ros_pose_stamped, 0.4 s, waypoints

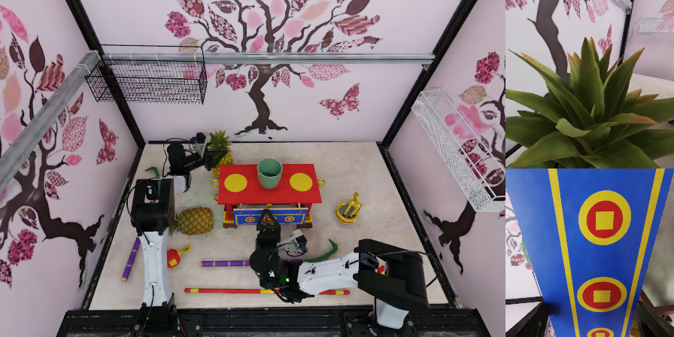R 260 17 163, 100 2 -8, -8 2 -100, 83. L 580 177 149, 53 -85 0, -84 -53 4, 39. Camera -118 65 880, 63 -1 -77, -1 -100 0
right_pose: {position: {x: 0.2602, y: 0.0173, z: 0.1630}, orientation: {x: -0.520, y: 0.521, z: -0.469, w: 0.487}}
right_gripper: {position: 0.0827}
left_pose: {position: {x: 0.5796, y: 0.1767, z: 0.1487}, orientation: {x: 0.625, y: -0.330, z: 0.613, w: 0.353}}
left_gripper: {position: 0.0386}

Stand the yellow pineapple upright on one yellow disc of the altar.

right_pose: {position: {x: 0.2666, y: 0.0168, z: 0.1591}, orientation: {x: -0.520, y: 0.521, z: -0.470, w: 0.487}}
right_gripper: {position: 0.0413}
left_pose: {position: {x: 0.5798, y: 0.1769, z: 0.1490}, orientation: {x: 0.625, y: -0.329, z: 0.614, w: 0.352}}
left_gripper: {position: 0.0000}
